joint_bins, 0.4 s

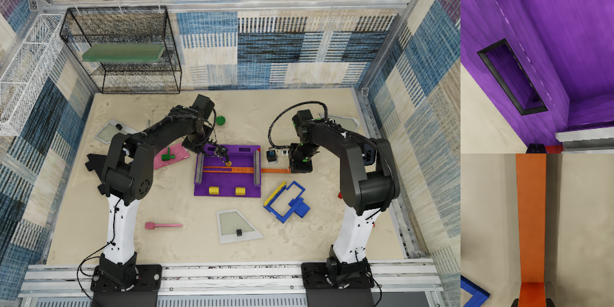R joints 10 111 73 -50 -7 -78, 345 -223 28, -1 13 -99, 100 -4 -1, 14. L joints -26 127 100 -48 -7 95, 445 110 44, 26 -1 -97, -84 49 -23, 0. Camera -102 -11 898, 51 1 -86, -1 -100 -2

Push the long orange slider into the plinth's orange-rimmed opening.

134 131 132 127 128 134 31 128 128 127 130 127 128 0
